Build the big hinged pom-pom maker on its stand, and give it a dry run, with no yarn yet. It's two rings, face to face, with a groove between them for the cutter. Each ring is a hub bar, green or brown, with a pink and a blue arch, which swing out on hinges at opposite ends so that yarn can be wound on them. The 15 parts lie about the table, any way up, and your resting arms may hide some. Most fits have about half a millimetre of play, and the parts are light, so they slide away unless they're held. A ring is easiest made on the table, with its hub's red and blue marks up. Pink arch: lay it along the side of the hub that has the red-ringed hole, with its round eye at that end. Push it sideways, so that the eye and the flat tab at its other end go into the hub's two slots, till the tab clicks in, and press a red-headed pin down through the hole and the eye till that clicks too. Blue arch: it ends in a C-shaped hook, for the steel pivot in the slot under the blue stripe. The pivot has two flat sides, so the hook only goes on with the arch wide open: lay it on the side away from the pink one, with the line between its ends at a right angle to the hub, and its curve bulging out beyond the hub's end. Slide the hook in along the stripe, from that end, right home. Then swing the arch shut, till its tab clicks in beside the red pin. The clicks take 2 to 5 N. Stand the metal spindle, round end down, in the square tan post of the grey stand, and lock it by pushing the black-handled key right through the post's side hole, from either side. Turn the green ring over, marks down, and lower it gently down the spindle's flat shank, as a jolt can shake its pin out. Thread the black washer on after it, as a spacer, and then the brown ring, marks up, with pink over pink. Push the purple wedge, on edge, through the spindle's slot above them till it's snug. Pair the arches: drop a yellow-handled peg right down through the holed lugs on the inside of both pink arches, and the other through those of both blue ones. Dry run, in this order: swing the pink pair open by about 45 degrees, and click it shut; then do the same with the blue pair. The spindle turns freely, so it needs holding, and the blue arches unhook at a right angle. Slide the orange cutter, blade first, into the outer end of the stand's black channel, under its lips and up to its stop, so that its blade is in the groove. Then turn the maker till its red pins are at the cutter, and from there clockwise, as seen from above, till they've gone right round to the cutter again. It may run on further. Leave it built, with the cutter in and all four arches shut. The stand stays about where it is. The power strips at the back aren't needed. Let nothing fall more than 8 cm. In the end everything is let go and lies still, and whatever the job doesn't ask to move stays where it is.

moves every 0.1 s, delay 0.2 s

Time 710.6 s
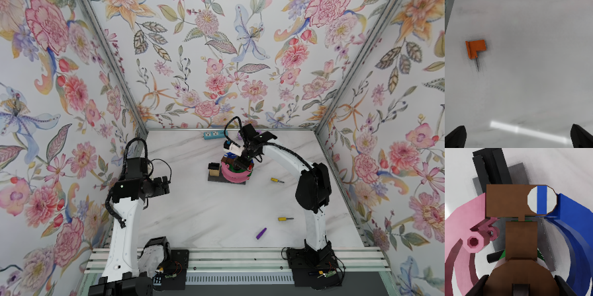C551 R520692386461591516541501591054 L432676344493589545597495525090

R499507500
R500506500
R500506500
R500506500
R500505500
